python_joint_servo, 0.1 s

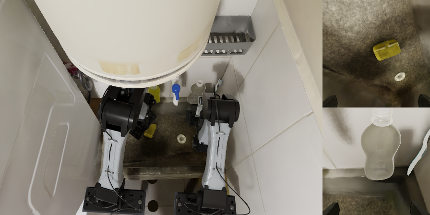R joints -2 151 40 82 -4 -3, 431 -158 138, 87 4 -48, 5 -100 1, 84. L joints -11 131 53 -3 -3 -68, 337 98 112, 17 2 -98, 83 -54 13, 92. Camera -42 4 1097, 44 1 -90, 6 -100 1
right.servo_j([-0.031, 2.632, 0.699, 1.428, -0.064, -0.044])
right.gripper.move(0.084)
left.servo_j([-0.197, 2.282, 0.922, -0.046, -0.055, -1.194])
left.gripper.move(0.092)

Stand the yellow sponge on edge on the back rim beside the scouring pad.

left.servo_j([-0.206, 2.479, 1.128, -0.148, 0.004, -1.334])
